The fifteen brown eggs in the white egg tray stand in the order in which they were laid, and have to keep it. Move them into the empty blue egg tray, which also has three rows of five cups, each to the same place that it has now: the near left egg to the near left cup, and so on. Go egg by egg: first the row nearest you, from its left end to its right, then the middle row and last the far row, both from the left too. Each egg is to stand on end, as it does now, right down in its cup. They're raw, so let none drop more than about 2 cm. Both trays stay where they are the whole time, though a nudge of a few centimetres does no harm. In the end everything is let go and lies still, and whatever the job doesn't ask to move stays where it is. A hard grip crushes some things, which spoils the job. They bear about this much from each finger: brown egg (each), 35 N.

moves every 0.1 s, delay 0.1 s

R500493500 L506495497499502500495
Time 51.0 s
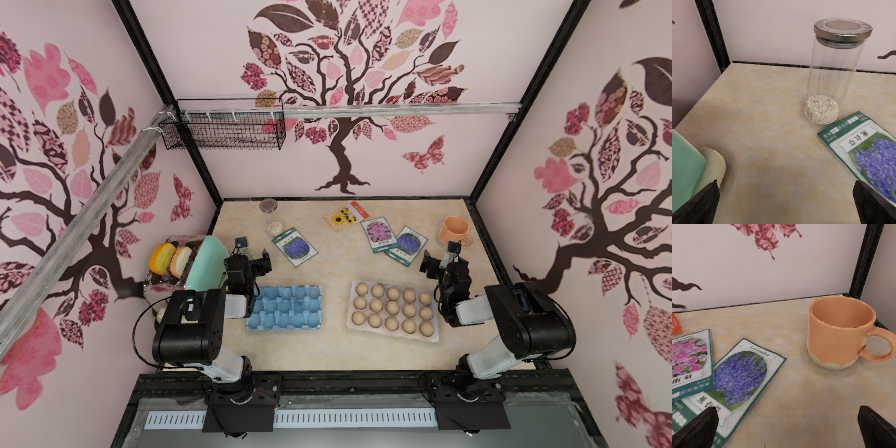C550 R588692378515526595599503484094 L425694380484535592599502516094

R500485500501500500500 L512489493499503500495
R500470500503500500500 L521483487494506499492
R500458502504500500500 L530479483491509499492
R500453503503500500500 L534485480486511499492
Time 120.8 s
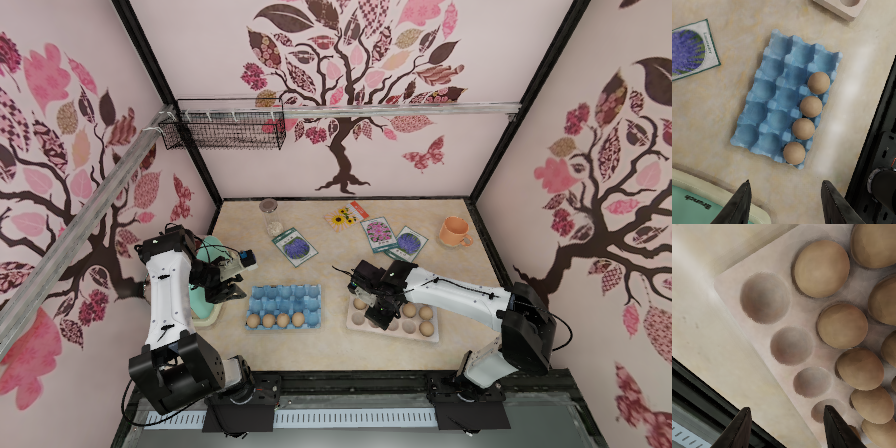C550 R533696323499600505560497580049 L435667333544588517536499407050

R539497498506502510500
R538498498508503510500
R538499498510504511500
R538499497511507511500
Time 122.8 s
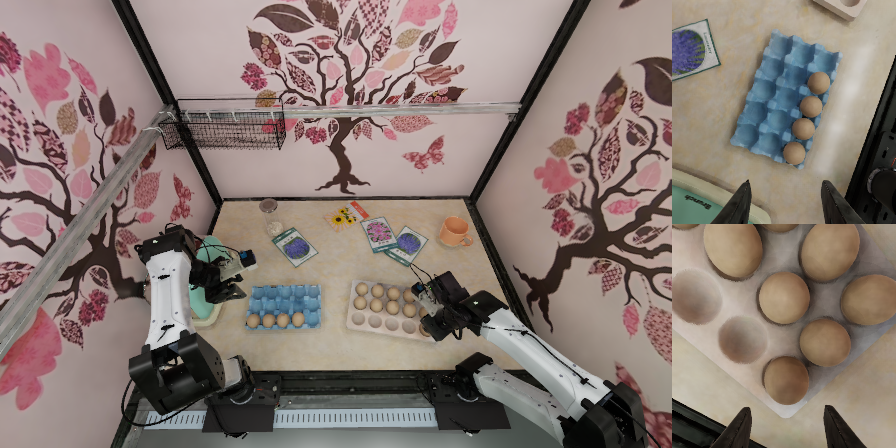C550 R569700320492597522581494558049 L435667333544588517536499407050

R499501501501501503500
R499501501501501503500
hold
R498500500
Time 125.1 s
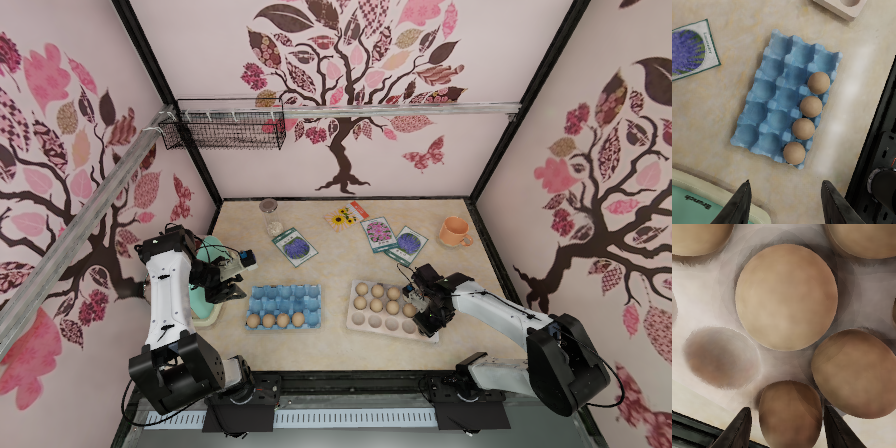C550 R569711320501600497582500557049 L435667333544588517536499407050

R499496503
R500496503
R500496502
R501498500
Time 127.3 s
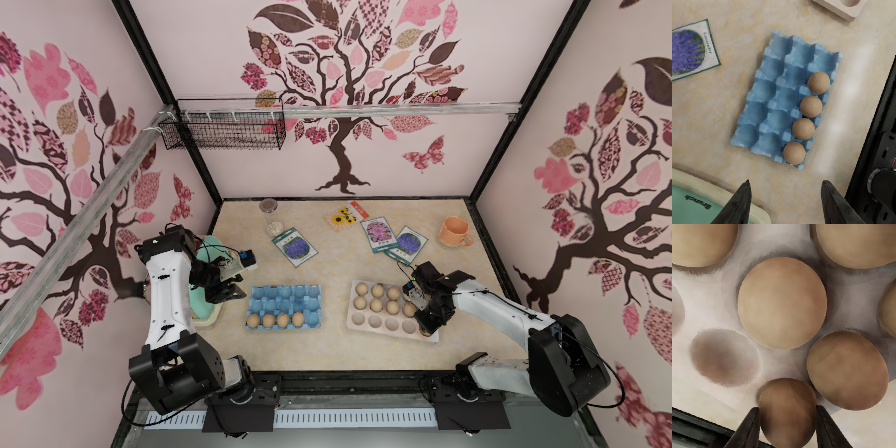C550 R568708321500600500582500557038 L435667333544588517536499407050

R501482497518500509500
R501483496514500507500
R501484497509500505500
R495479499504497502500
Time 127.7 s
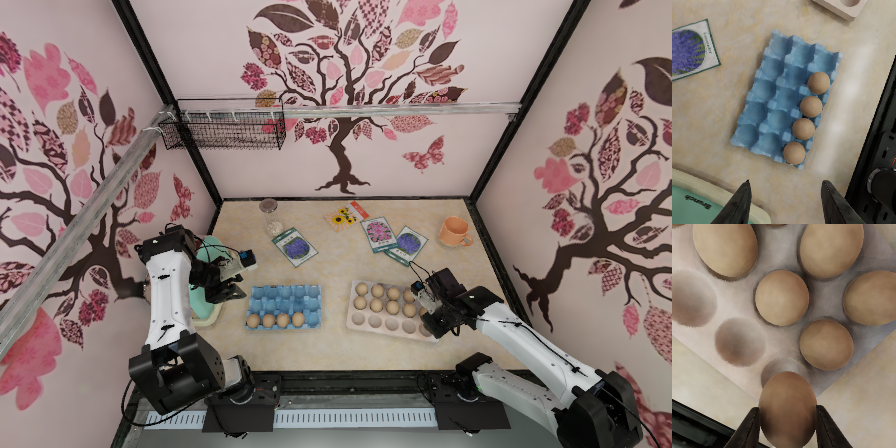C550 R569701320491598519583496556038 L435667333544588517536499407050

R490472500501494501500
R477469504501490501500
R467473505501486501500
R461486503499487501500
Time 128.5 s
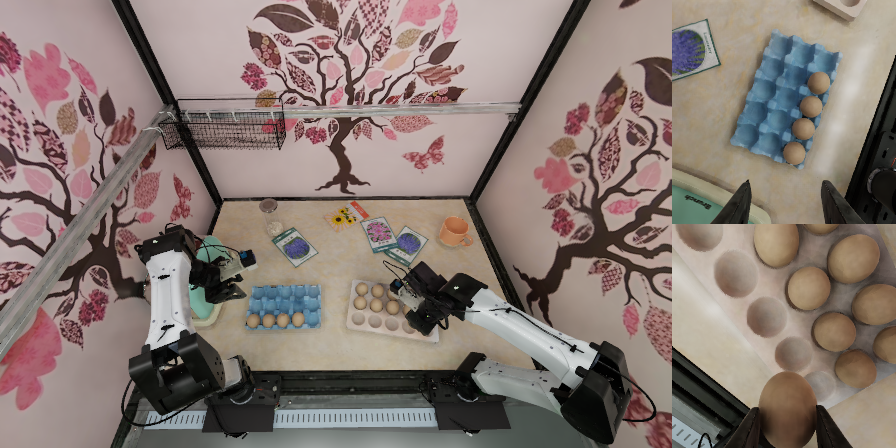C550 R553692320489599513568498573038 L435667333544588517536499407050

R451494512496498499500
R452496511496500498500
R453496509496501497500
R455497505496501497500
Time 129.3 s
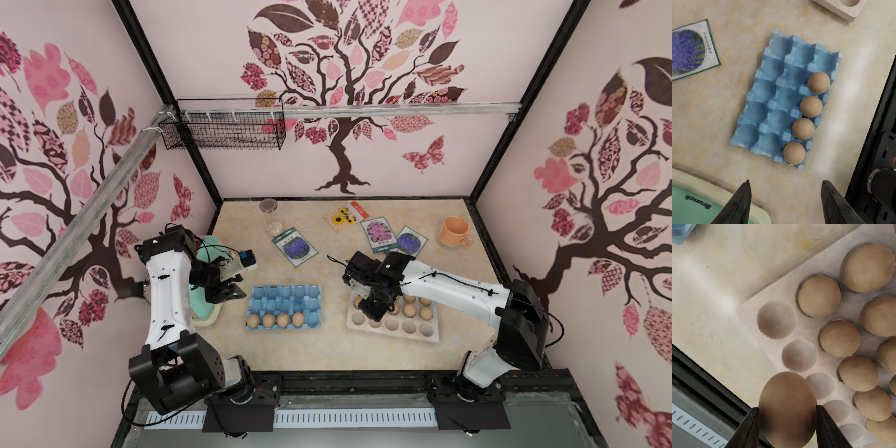C550 R524690326494600504565500576038 L435667333544588517536499407050

R459500502498504498500
R458501501498505498500
R459501500499505499500
R459502500499505499500
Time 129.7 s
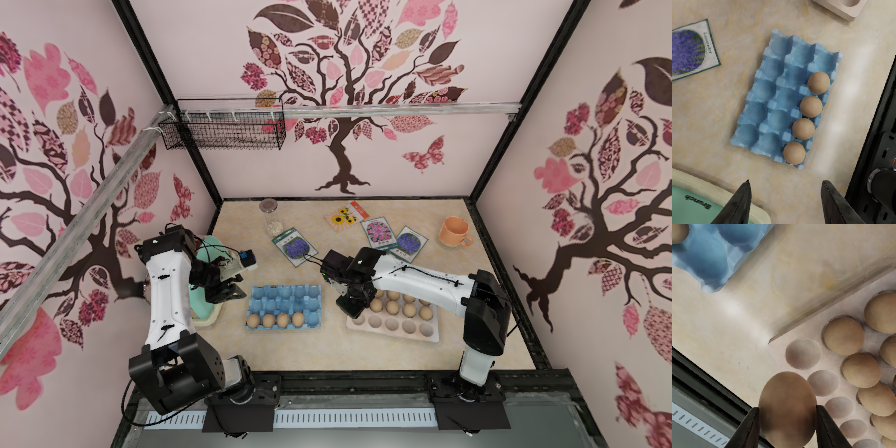C550 R510690327496600503567501574038 L435667333544588517536499407050

R459502501499506500500
R459502501500505500500
R460503501500505501500
R473504499500503500500
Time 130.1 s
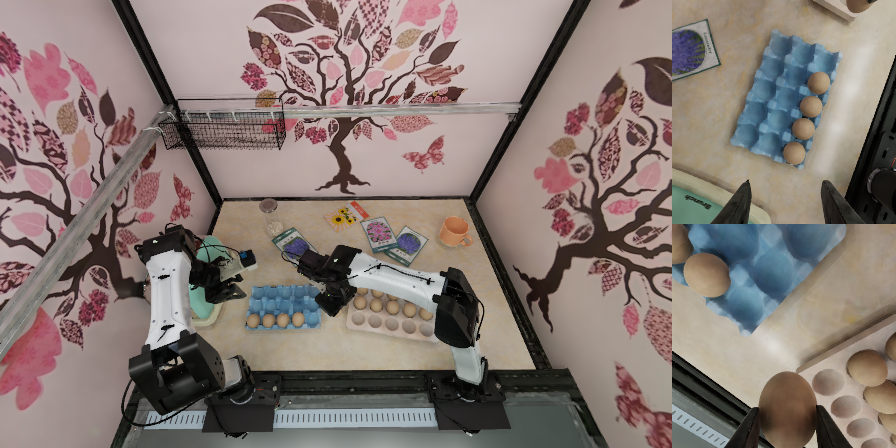C550 R496689329494600503570502572038 L435667333544588517536499407050

R477505499500502501500
R479505499500500501500
R475505500501499502500
R479506499
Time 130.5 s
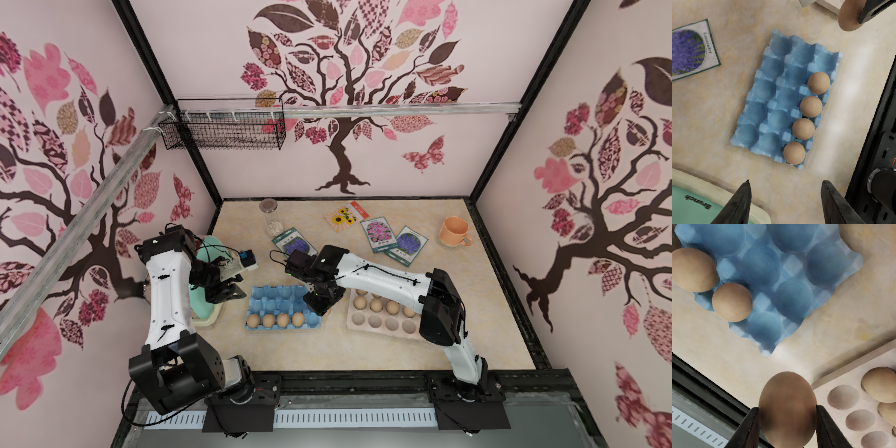C550 R488689329492600504571503571038 L435667333544588517536500407050

R483509498
R486511499
R486512500500499500500
R487512500
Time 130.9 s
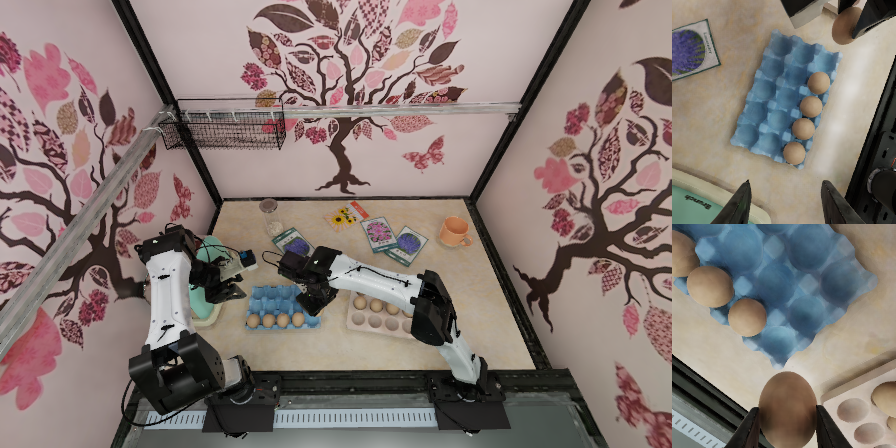C550 R484691329491600504570503571038 L435667333544588517536500407050

R487511499
R486510499
R486510499
R488510499
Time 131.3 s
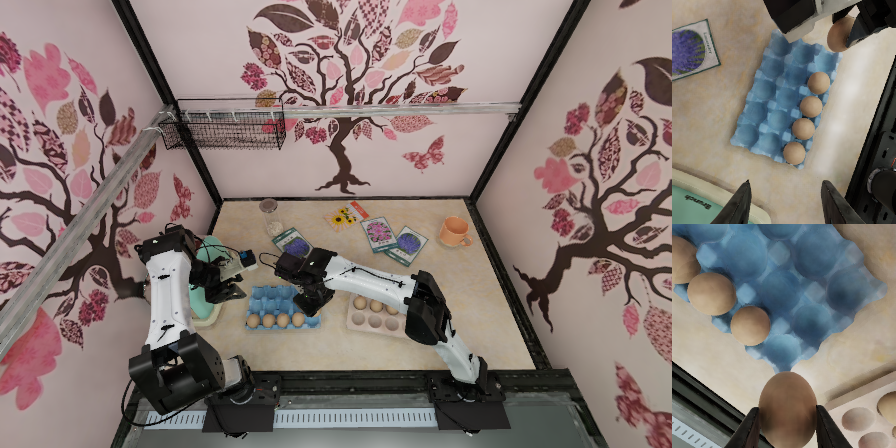C550 R482692330491600504570503572038 L435667333544588517536500407050

R491509499
R493507498
R494506498
R494505498
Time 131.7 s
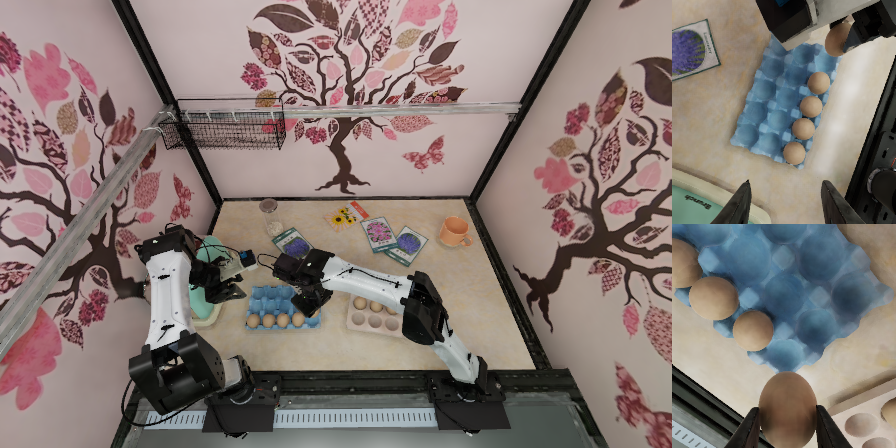C550 R481694330491600504569503572038 L435667333544588517536500407050

R494505498
R495505499
R497504500
R499502501
hold
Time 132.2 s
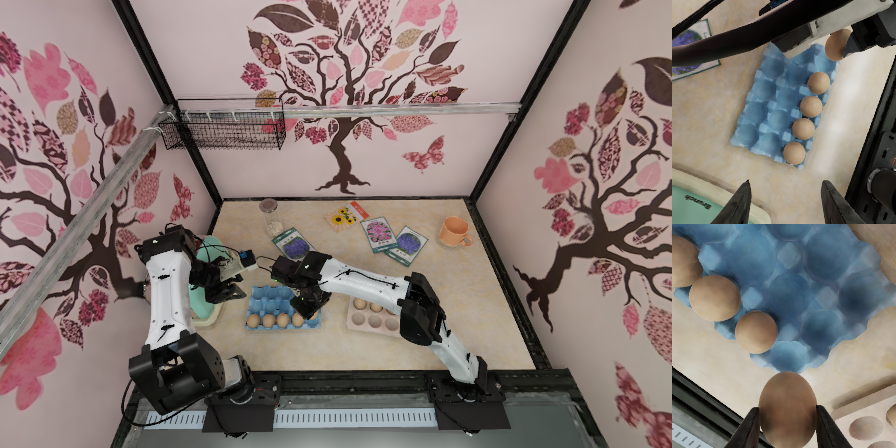C550 R480695329492600504569503572038 L435667333544588517536500407050

hold
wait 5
R500508500499499498500
R501516500499499496500
R501524500498500495500
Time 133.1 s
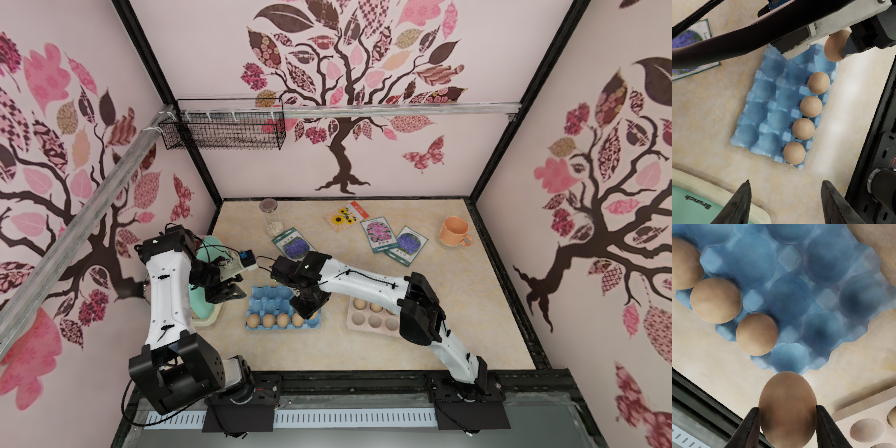C550 R479696329492600504569503572038 L435667333544588517536500407050

R502526500498500494500
R501522500498500495500
R501518500498499496500
R501513500499499497500
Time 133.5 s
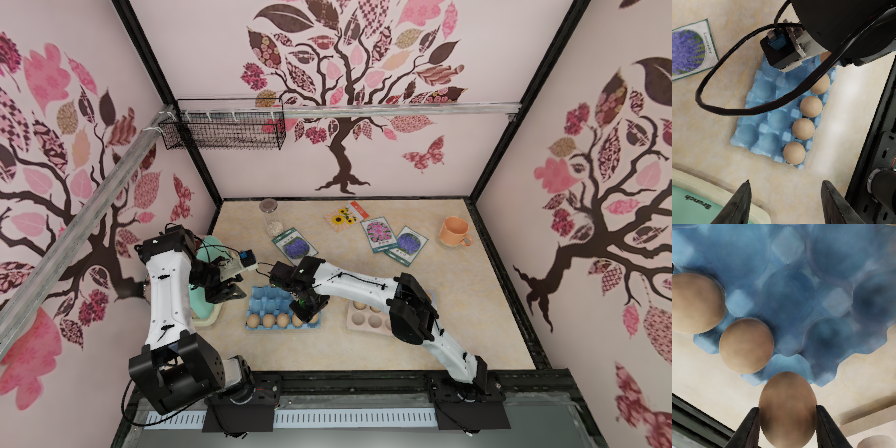C550 R480704329498600501569501572038 L435667333544588517536500407050

R501510500
R501509500499500498500
R501510500499500497500
R502512499499500496500
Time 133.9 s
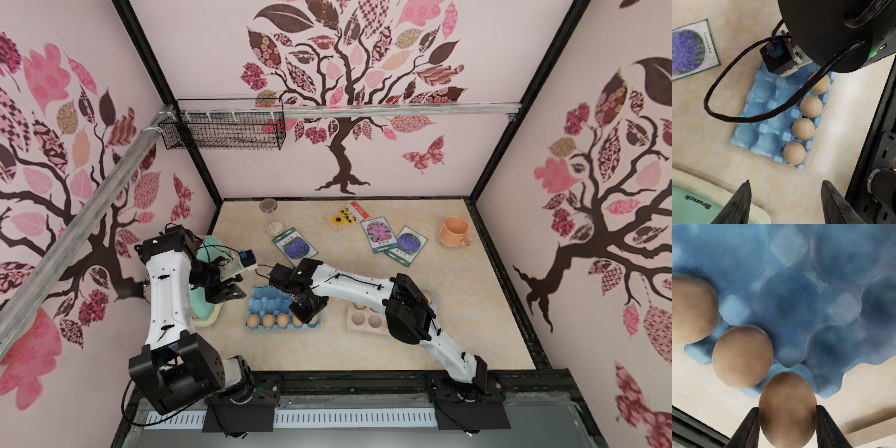C550 R479706329498600501569500572038 L435667333544588517536500407050

R502510499499500497500
R503507499499499497500
R503504499
R502503499
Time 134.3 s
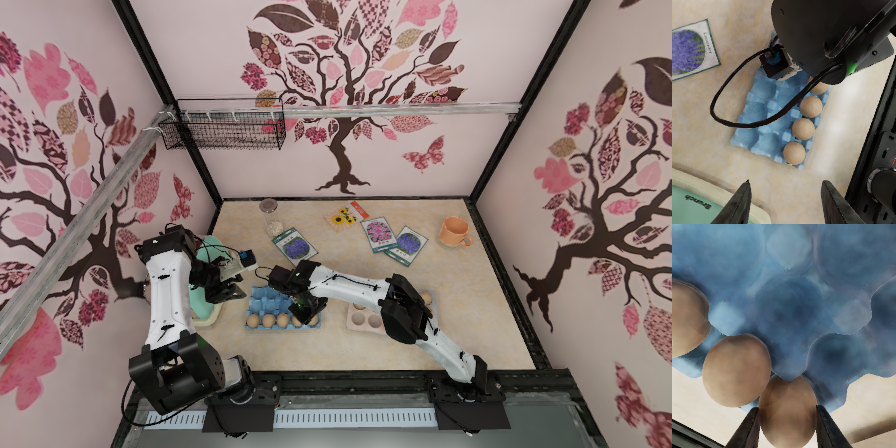C550 R479709329500600501569500572038 L435667333544588517536500407050

R502503499
R502502499
R502502499
R502502499
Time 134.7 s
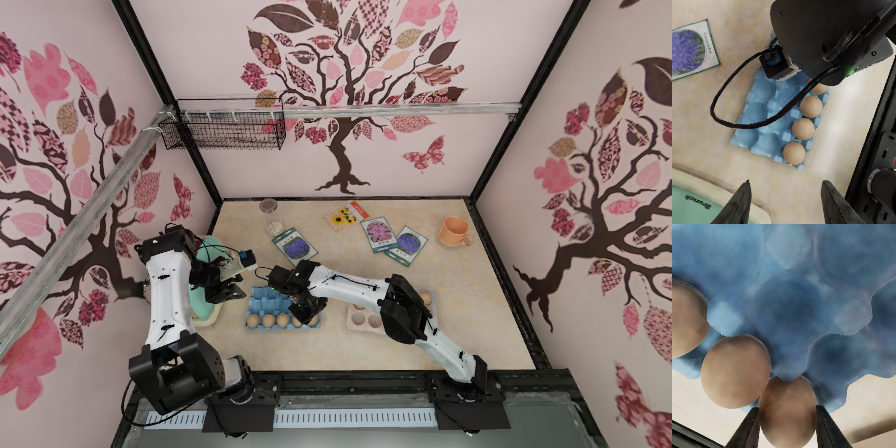C550 R479709329500600501569499572038 L435667333544588517536500407050

R502502499
R502501499
R502500499
R502499499
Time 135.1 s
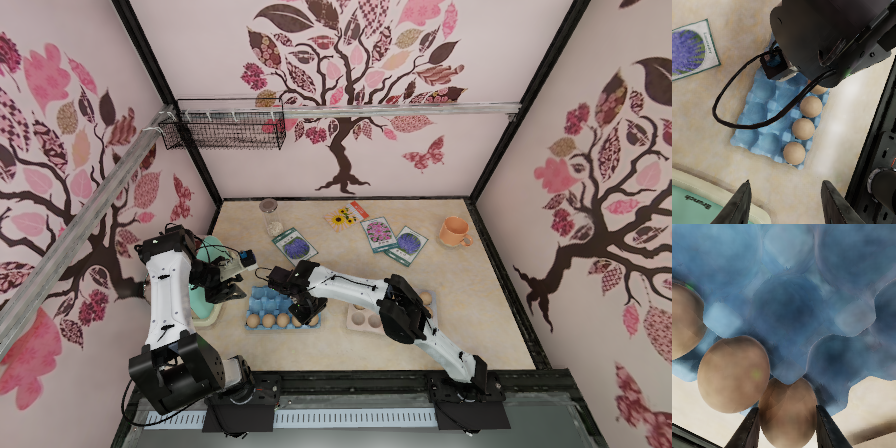C550 R479709329501600500569499572038 L435667333544588517536500407050

R502499499
R502499499
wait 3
R501499499500501500514
R500499499500501500511
R500499500500501500507
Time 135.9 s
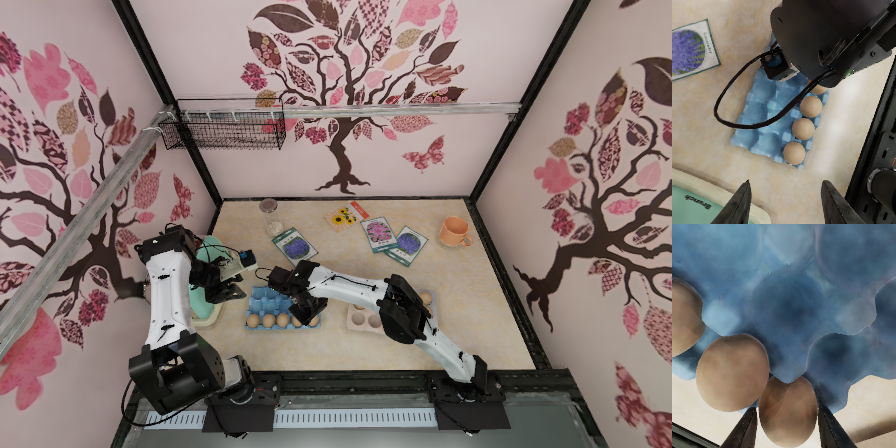C550 R479709329501600500569499572046 L435667333544588517536500407050

R500499500
R500490499500500502500
R500482500501500504500
R501468500502500507500
R502455500504501509500
R509448501504502510500
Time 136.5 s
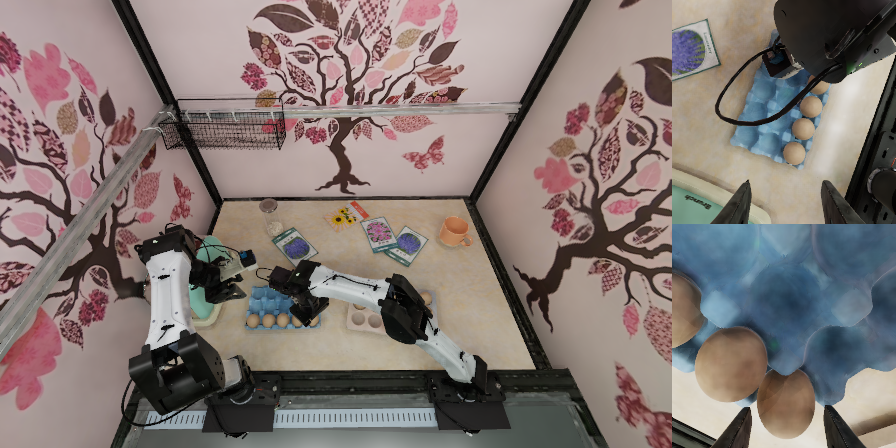C550 R480707329501600500569499572049 L435667333544588517536500407050

R517450503503503508500
R529462504500498505500 L507503501498502501500
R535474505497493503500 L514505502496503501500
R541482507495490501500 L525509504493504503500
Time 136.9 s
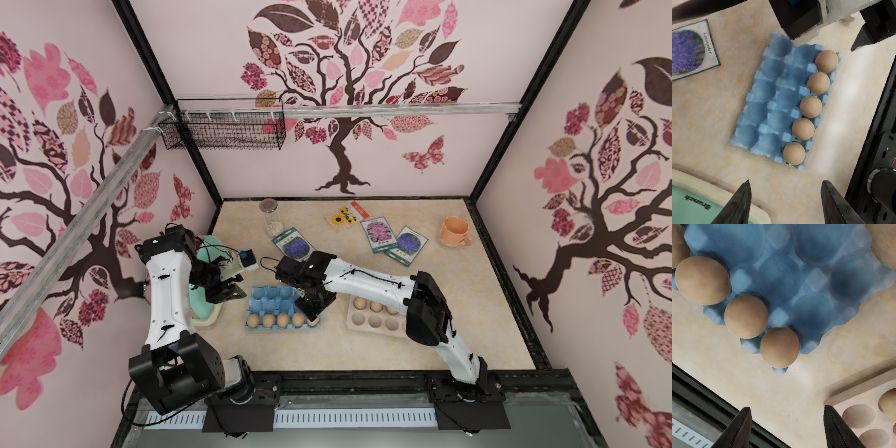C550 R486694328495600503568502573049 L436667333545588516535499406050

R541483506494487502500 L531513505490504505500
R539482503494486504500 L534517506489503507500
R539481500493485505500 L532518507488501508500
R538481500494485507500 L531519508489498509500
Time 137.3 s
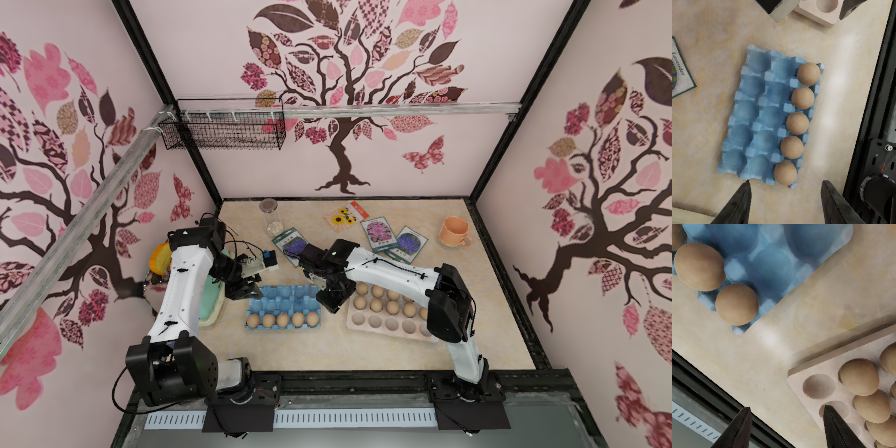C550 R500690331496600497562504578049 L448670334542590504524493403050

R538482500494486508500 L531518508490497510500
R538484500494486508500 L532517510493495511500
R537484500495487509500 L532515511495495511500
R537484499495488510500 L532514513497493512500
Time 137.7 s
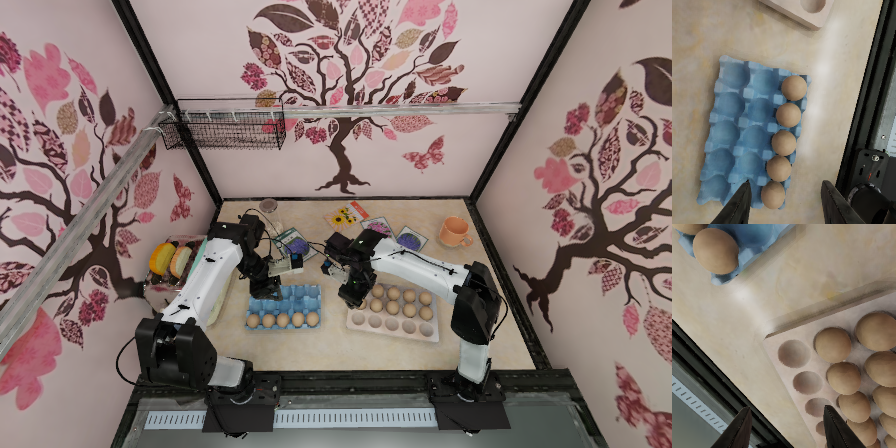C550 R514686333493599491553511584049 L461675334534593492521484404050

R538484498496489511500 L533512515499492512500
R537484498497489512500 L534512516500490511500
R537485497498490512500 L535512516501489511500
R536486497499491513500 L535513516503488510500
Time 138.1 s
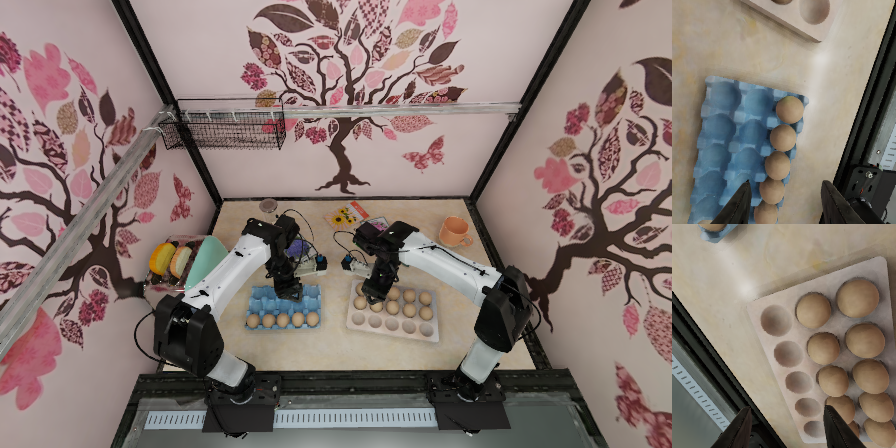C550 R528682334487598488546517587049 L473680335524596487524481405050

R536486497500492513500 L536513515504488510500
R536486497502493514500 L536513515505486509500
R535486497503494514500 L537513516506485508500
R534486496505496514500 L538513516507484507500
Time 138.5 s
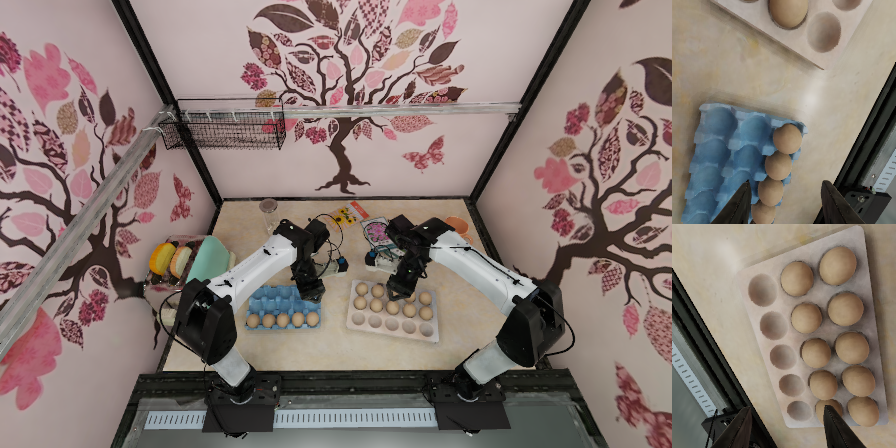C550 R544678335477597490542519589049 L487685336515598489534485407050

R533486497506496514500 L538513516508483507500
R533487496508498514500 L539513517509482506500
R533487497509498514500 L540513517509481505500
R533487497511499513500 L540513517510481503500
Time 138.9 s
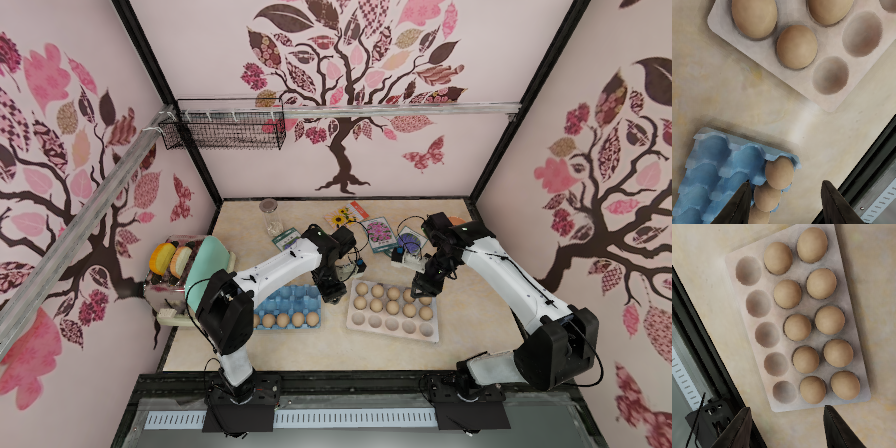C550 R556675335469595497543516589049 L498689337510599494544490411050

R532486498512500512500 L540513516511480502500
R531487497512504509500 L540513516509486501500
R530487497512507508500 L541513517507493501500
R516491497508504506500 L529510516506496500500
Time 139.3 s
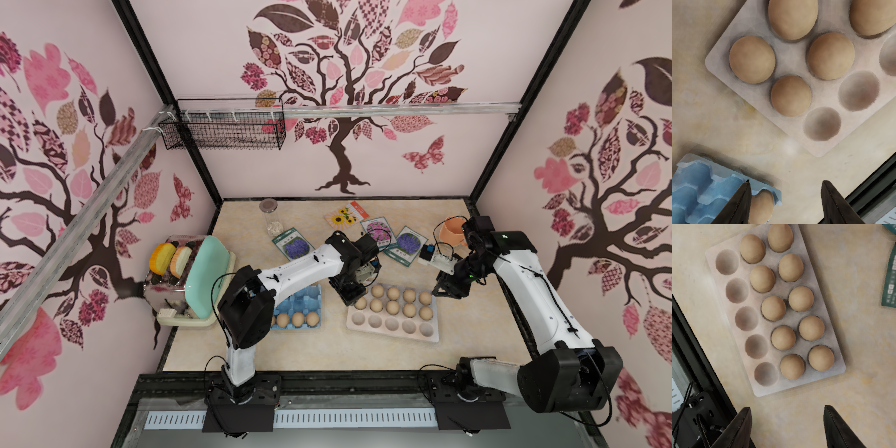C550 R570672335463592512549509587049 L510693338508600500555496417050

R514492498507506505500 L522514514504498502500
R513493500506508504500 L516516510503499503500
R516493500505511504500 L518519510502500503500
R510493500505507504500 L513515507502500503500
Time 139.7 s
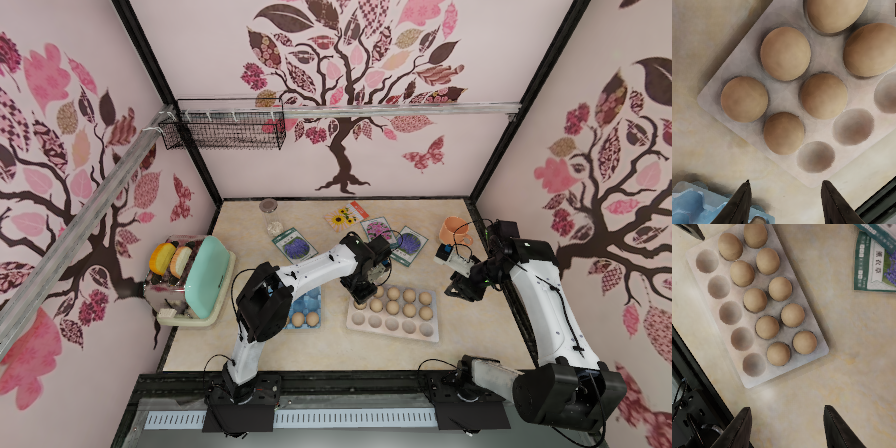C550 R578670335464591522558503581049 L517697340508600501556497417050

R506494500504505504500 L508509507503500502500
R505495501503505504500 L505502507504499501500
R506495501503505504500 L504500507504499500500
R505495501504505504500 L504500507504499500500
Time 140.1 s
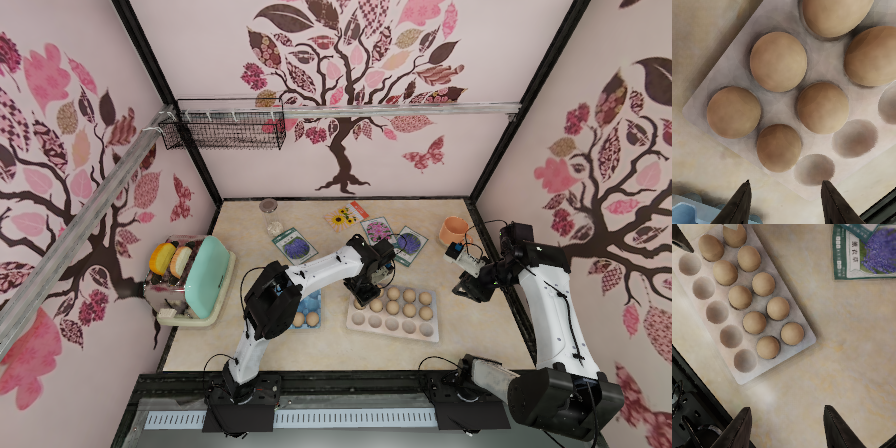C550 R583668335467590527565501576049 L519700340506600500555497417050

R504494501504504504500 L504501507504499501500
R503494501504504503500 L504501506503499501500
R503494501504504503500 L503501504
R502494501504503503500 L500503502
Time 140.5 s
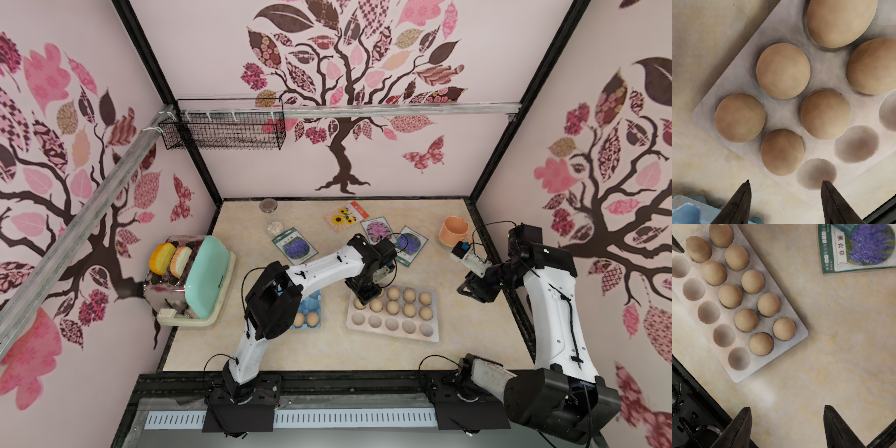C550 R586668335469590530569500572049 L520700341506600503556499417050

R500495502503502503500 L499502501
R498496502503501504500
R497496502503500504500
R496496502503500504500
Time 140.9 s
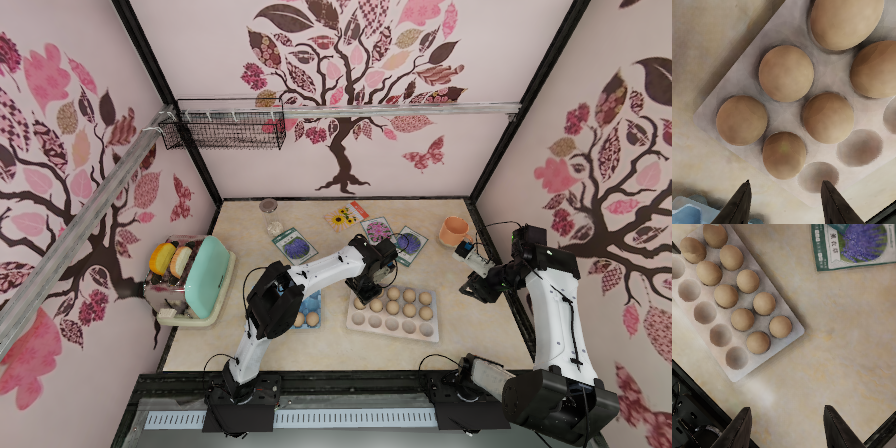C550 R587667335470590532571499571049 L520700342505600503556500417050

R495496502503499504500
R495496502503499503500
R496497501502499503500
R497498501
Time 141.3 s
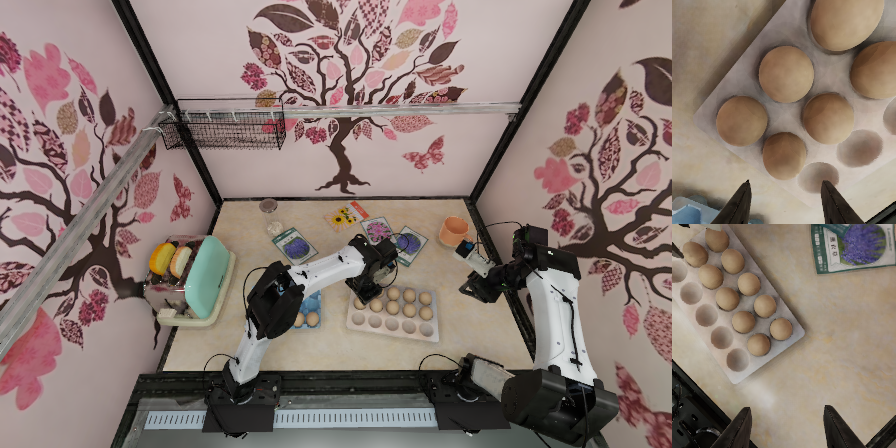C550 R587667335468589533571500571049 L520700342505600503556500417050

R498499500
hold
hold
hold
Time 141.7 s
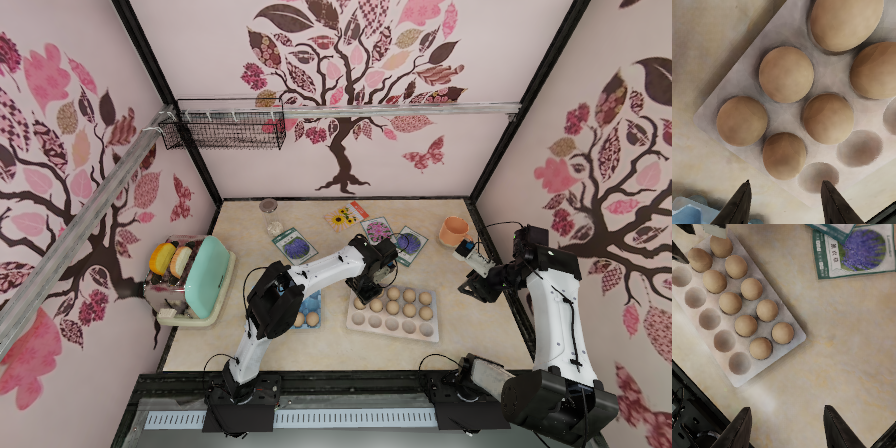C550 R586666335466588533570500571049 L520700342505600503556500417050

hold
L499507499499500501500
L498513499498500502500
L498515499497500503500
L499516499497500503500
L499514499498500503500
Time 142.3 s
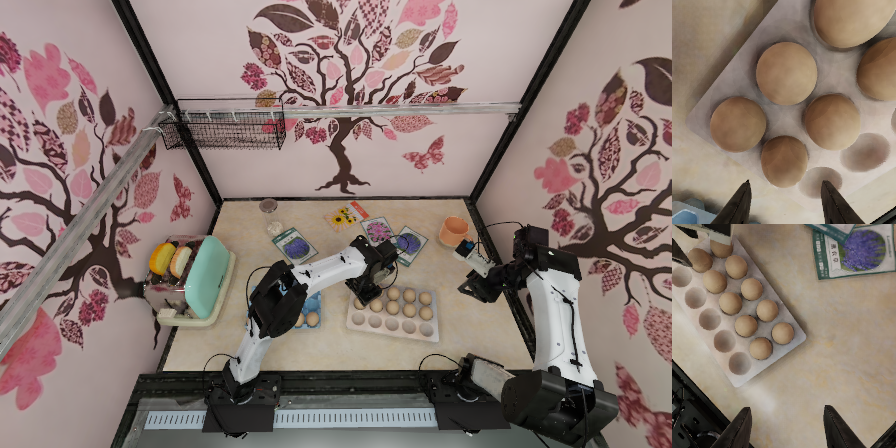C550 R586666335466588533570500571049 L520703342503600502556500417050

L500510500
L501508501499500501500
L501508501
L501508501499500501500
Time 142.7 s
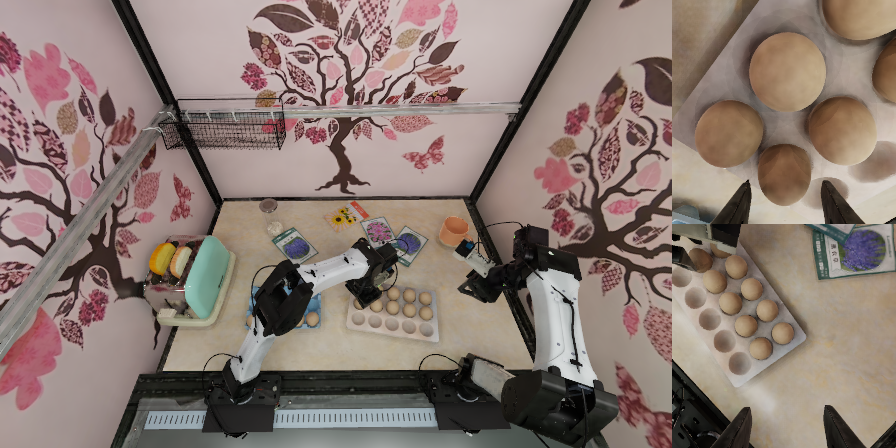C550 R586666335466588533570500571049 L519707341500600500556500417050

L501506500
L501505500
L501502501
hold
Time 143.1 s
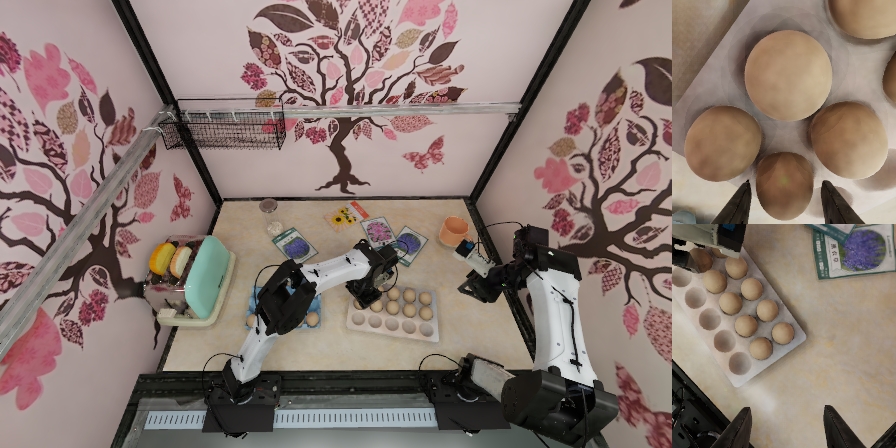C550 R586666335466588533570500571049 L519709341499600499556500417050

hold
L502501500
L502501500
hold
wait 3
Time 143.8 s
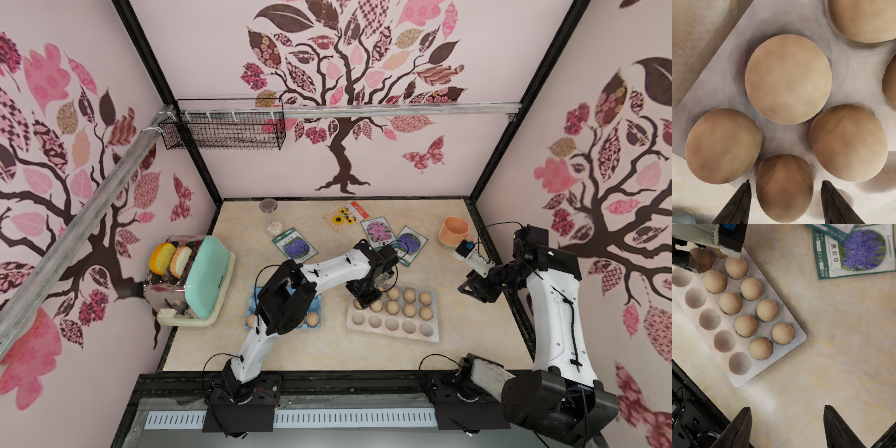C550 R586666335466588533570500571049 L520709342499600499556500417050

hold
L499501500499500500495
L499501501499500500495
L499501500500500500492
L500500500500501500492
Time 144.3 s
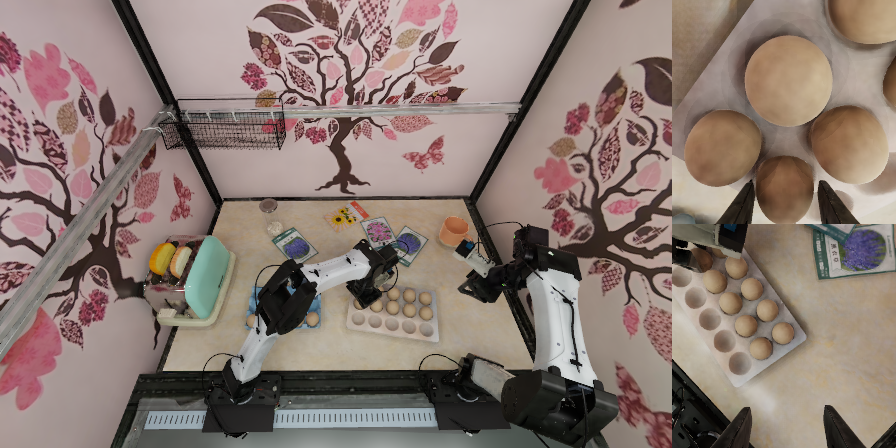C550 R586666335466588533570500571049 L520709342499600499556500417043

L500499500500501500492
L500499500500500500495
hold
hold
